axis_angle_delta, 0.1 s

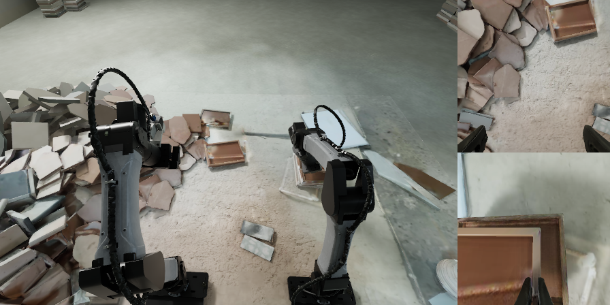R 415 -280 111, 14 -56 -82, -99 1 -17, 8. L 276 268 318, 46 -3 -89, -1 -100 3, 93. Camera -101 43 824, 64 4 -77, 4 -100 -2

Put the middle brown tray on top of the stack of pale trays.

right position: -2.2 -1.9 -1.8; rotation: -0.73 0.68 0.00 9.5; gripper: 0.0
left position: 0.0 0.0 0.0
